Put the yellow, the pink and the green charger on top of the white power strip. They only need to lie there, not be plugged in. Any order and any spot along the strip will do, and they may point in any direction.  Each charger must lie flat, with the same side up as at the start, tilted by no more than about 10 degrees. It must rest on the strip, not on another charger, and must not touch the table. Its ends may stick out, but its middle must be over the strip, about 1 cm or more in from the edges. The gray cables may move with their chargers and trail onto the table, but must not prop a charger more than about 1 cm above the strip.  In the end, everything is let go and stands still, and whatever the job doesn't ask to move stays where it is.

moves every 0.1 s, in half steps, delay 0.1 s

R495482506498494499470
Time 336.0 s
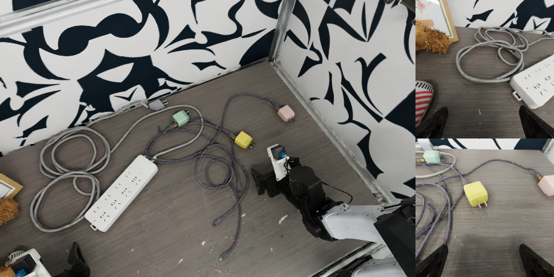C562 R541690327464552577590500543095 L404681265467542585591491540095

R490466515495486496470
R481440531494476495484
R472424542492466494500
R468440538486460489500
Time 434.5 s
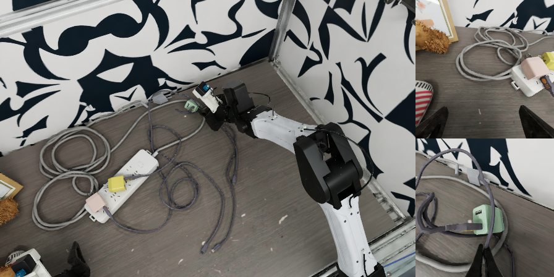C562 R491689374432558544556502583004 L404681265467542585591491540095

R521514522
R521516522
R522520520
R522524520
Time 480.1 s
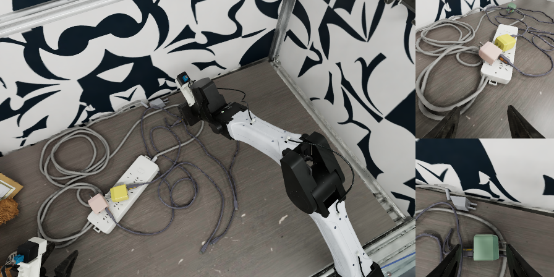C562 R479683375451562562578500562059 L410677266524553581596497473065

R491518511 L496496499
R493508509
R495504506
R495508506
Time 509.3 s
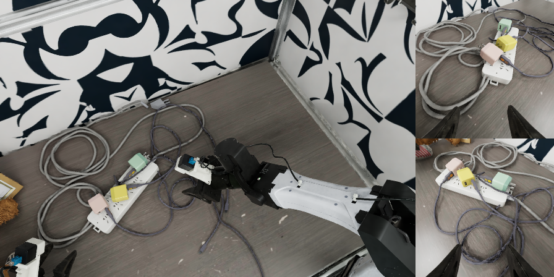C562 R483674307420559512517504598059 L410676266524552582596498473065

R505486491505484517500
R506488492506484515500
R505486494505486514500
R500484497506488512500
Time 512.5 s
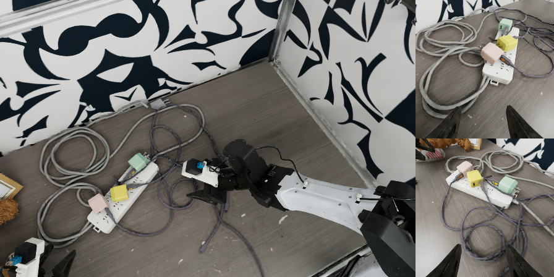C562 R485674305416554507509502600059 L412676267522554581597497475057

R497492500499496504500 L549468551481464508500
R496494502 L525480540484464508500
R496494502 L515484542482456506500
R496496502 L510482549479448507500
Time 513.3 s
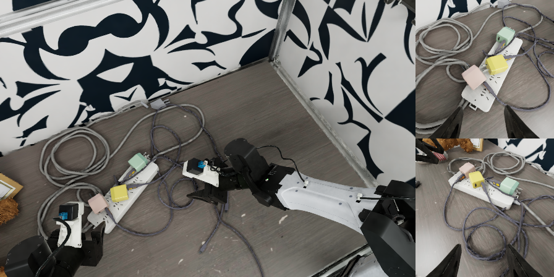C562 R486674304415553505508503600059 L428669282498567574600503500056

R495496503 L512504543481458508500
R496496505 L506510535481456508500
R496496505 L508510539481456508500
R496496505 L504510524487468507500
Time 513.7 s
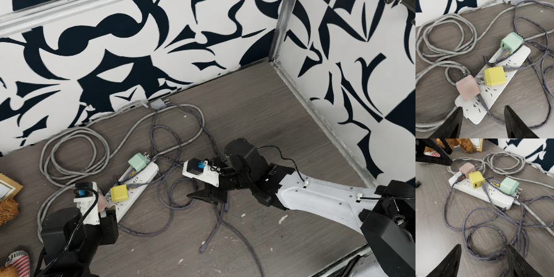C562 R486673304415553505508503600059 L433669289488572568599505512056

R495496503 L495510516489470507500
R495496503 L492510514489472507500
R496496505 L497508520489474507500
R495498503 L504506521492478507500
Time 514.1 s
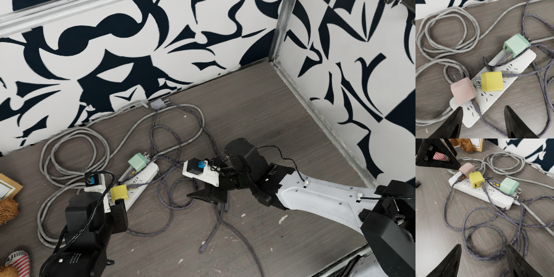C562 R486673304415553505508503600059 L435670293480576562597508522056

R496498505 L503508515492480507500
R496496505 L499508512492482507500
R495498503 L497508513494482508500
R495498503 L500506513494484508500
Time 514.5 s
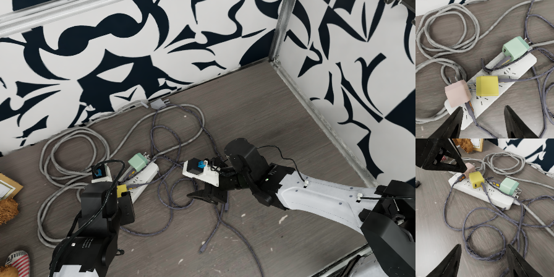C562 R486673305415552505508503600059 L438671296475578558596509528056

R496498502 L499506512494484508500
R496498502 L497504508497488508500
R496498502 L492504504498490506500
R496498502 L492504501498492506500
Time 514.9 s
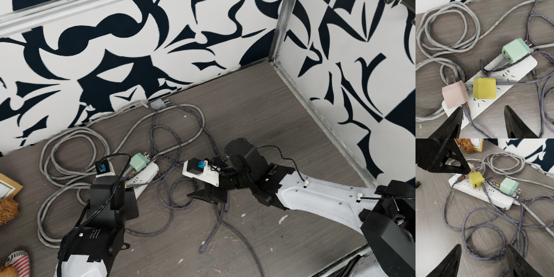C562 R486673305415552505508503600059 L439671297473578556595511531056

R496498502 L490504503498492506500
R498498503 L492502504499494507500
R496498502 L491502505499494507500
L492502507501494506500
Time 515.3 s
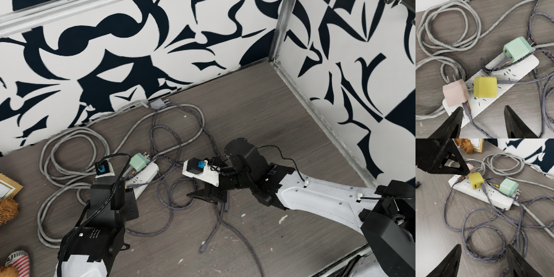C562 R485673305415552505508502600059 L439671297473579555594511532056

L492502507501494506500
L493502505501494506500
L492502507501494506500
L492502507501494506500
L492502507501494506500
R500504500 L492502507501494506500
R500504500 L492502507501494506500
R500504500 L493502505501496506500
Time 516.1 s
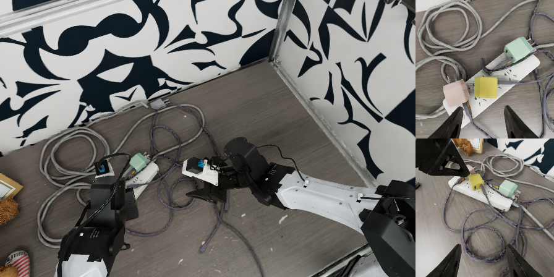C562 R485672305415552506508502600059 L438671297471579555594512533056

R500504500 L496498505
R500504500 L500496503
R500504500 L500496503
R500504500 L500496503
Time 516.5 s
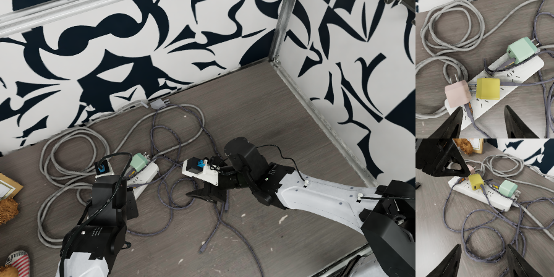C562 R485672305415552506508502600059 L438672297470578554593513534056

R500504500 L500498503
R502504501 L500496503
R500504500 L500496503
L500498503
L500498503
L500498503
L499512512501502498500
L496526518502504497500
L496538522504506495500
L498540522503508492500
L495540516502508494500
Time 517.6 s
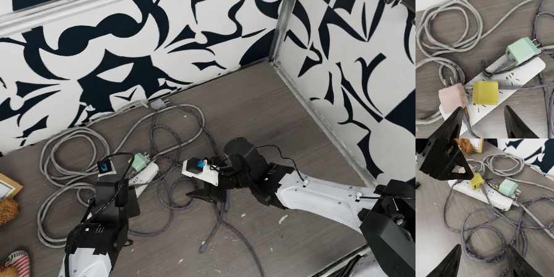C562 R485673305415552505508502600059 L438675299470578555594512533056

L496540512501508496500
L499534504498508496500
L500530503498506496500
L499530502500506497500
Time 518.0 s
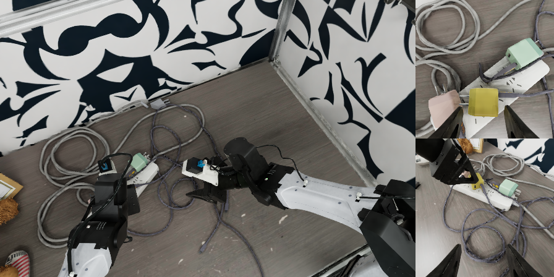C562 R485673305415552505508502600059 L437678302473578556594510532056

L499532502
L497536500
L497532500
L497526498
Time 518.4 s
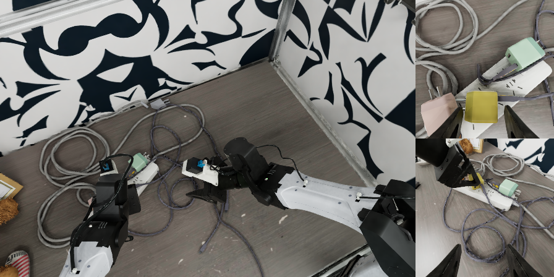C562 R485673305415552505508502600059 L437681303473577557594509532056

L498520496
L498518493
L499518492496504499500
L499518492496504499500
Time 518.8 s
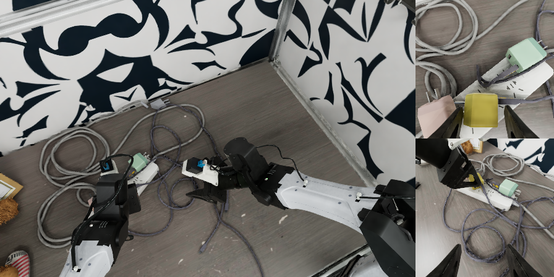C562 R485673305415552505508502600059 L437682303473577558594509532056

L499518492496504499500
L499518492496504499500
L499518492496504499500
L499518492496504499500
L499516492
L499512494
L501506498
hold
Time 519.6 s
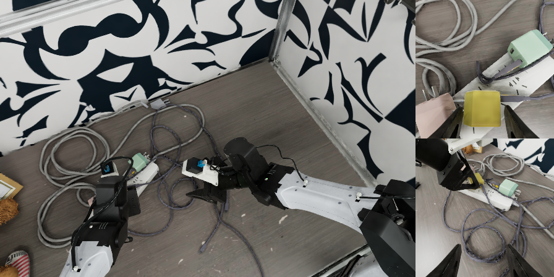C562 R485673305415552505508502600059 L436684302474578557595509531056

hold
L500502500500500500460
L500502500500500500460
L501502498498500499460
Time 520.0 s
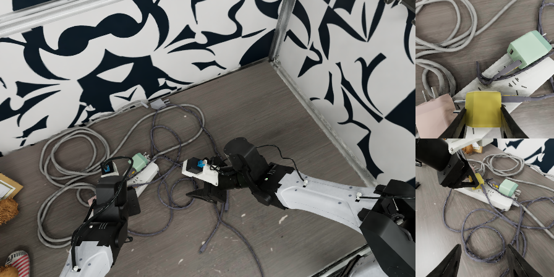C562 R485673305415552505508502600059 L436684302474578557595509531042

L501502498498500499460
L501502498498500499460
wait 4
L504494501500492497490
L509484505501484496490
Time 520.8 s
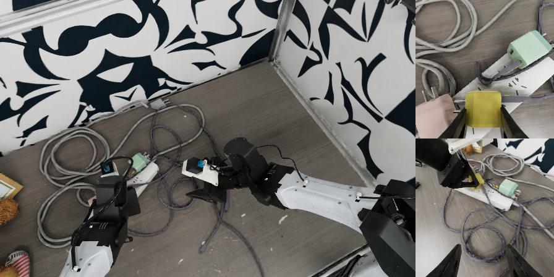C562 R485673305415552505508502600059 L436684302474578557595509531042

L509482507501480496490
L505480507501480498490
L503480505504482501490
L501478506506484502490
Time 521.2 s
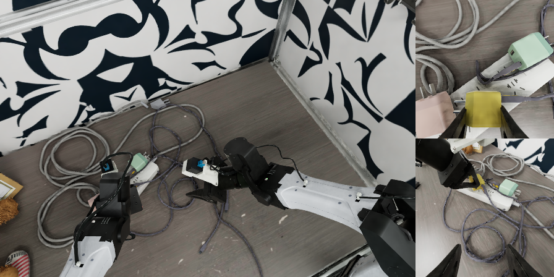C562 R485673305415552505508502600059 L438683302473580553593507537042

L500478510506484502490
L500476513506484502490
L502474514508484503490
L503474512509482502490
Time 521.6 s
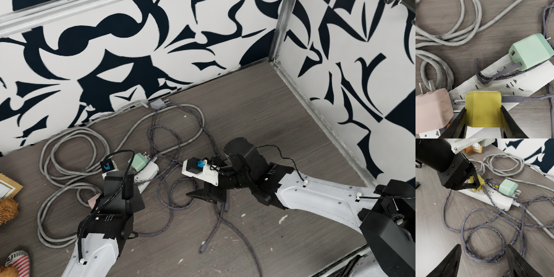C562 R485673305415552505508502600059 L438683303471581552591507541042

L505472517509480502490
L505472519509478502490
L507472521510476503490
L506474518510474503490
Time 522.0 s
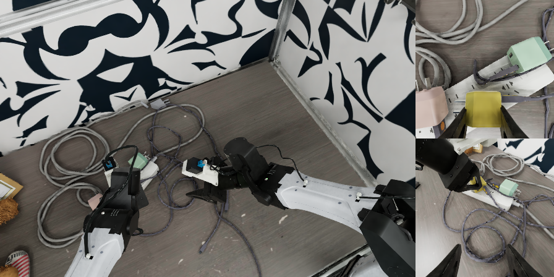C562 R485673305415552506508502600059 L440683304468581549588506547042

L502476514510478503490
L500476516510476503490
L500474516510476503490
L501472518510476503490
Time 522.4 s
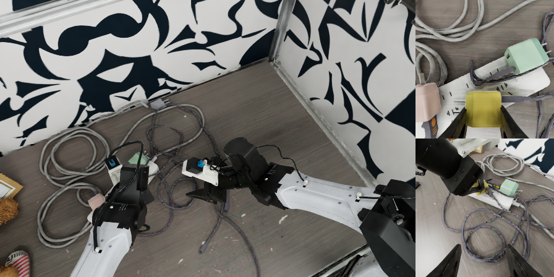C562 R485673305415552506508502600059 L442683305466581547584505553042

L499474514509480505490
L493474509509484505490
L489474507509488505490
L489474507508490506490
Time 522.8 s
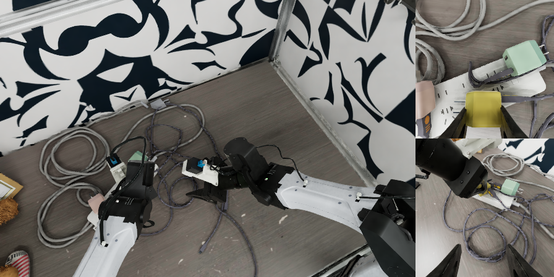C562 R485673305415552506508502600059 L444683306464581546582504557042

L491474508509490507490
L491472508509492507490
L490472510509492507490
L490474510509492507490
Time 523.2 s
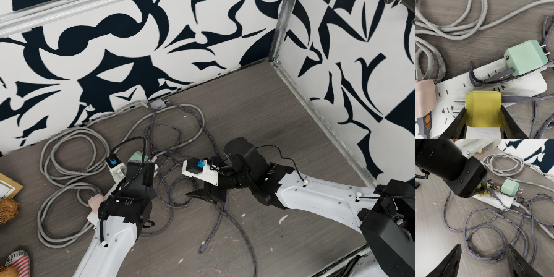C562 R485673305415552506508502600059 L443684306464581545582504558042

L490474510509492507490
L490474510509492507490
L490474510509492507490
L490474510509492507490
L493474509509494505490
L495478509508496503490
L498484506506498502490
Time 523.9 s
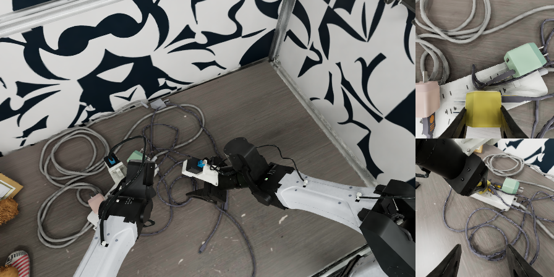C562 R485673305415552506508502600059 L442682306461580546580505560042

L501486506
L501486506
L501488506
L501488506
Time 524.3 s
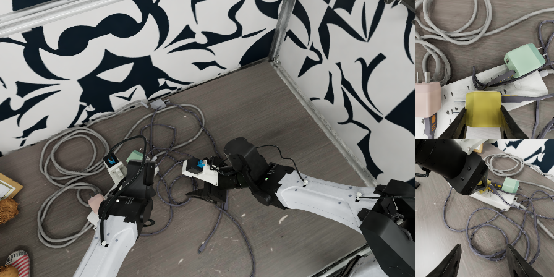C562 R485673305415552506508502600059 L442682306460579546580505560042

L502488507
L501488506
L501488506
L502488507
L502488507
L501488506
L503488505504512498490
L505490507504524498490
L508492506504532498490
L510490503502538497490
L508478506505532497490
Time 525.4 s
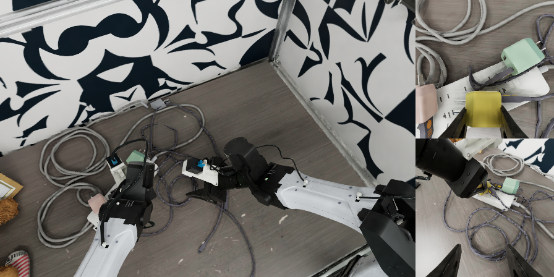C562 R485673305415552506508502600059 L442684307463579549585506553042

L509478505505524497490
L512478504505516497490
L513478503504512495490
L512478501505510494490
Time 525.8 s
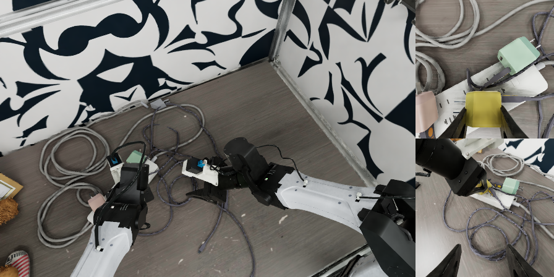C562 R485673305415552506508502600059 L442684307466579551587507548042

L512478501505510494490
L512478501505510494490
L510478500505510494490
L510478500504510495490
L510478500504510495490
L510478500504508495490
L510478500505508494490
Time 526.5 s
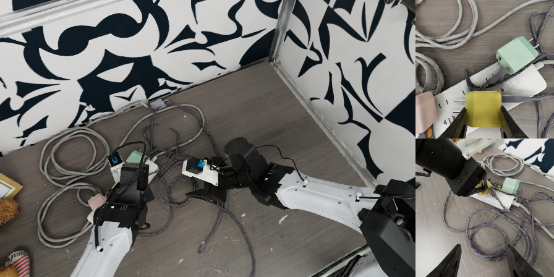C562 R485673305415552506508502600059 L442684307467579551588507547042

L510478500505508494490
L510478500505508494490
L510478500505508494490
L510478500505508494490
L507480501505508497490
L504486501504506498490
L502496501
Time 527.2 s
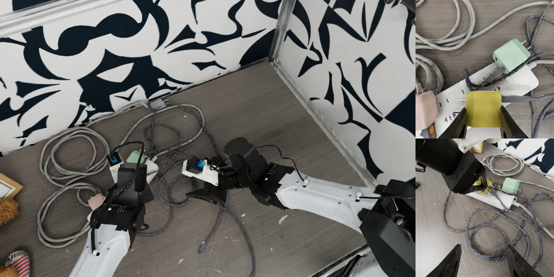C562 R485673305415552506508502600059 L443681307470579554589504545042

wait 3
L501504498500496500490
L501506498500492500490
L502510497500486500490
L501512496500480500490
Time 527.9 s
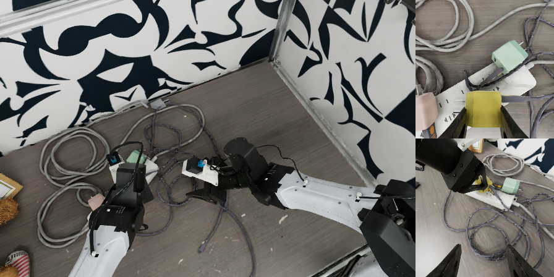C562 R485673305415552506508502600059 L443681307470579554589503545042

L498518493499474502490
L499522492498470503490
L497522495498476503490
L494522498496480505490
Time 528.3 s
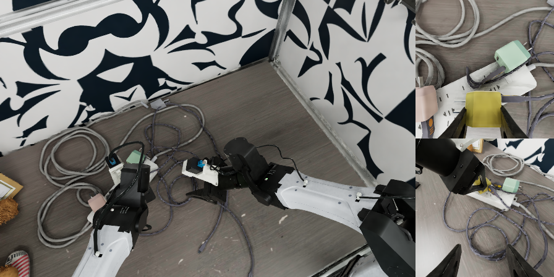C562 R485673305415552506508502600059 L444681307467578553585501552042

L491520498496486505490
L491520498496490505490
L493520499496492505490
L493518499495492506490
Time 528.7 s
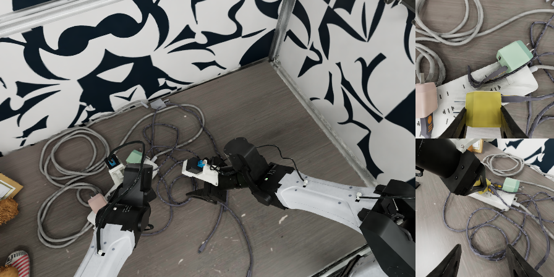C562 R485673305415552506508502600060 L444681306465578552583501555042

L493518499495492506490
L493518499495492506490
L494520501496492505490
L494518501495492503490
L496518499495494503490
L496512499496496505490
L496512499496496505490
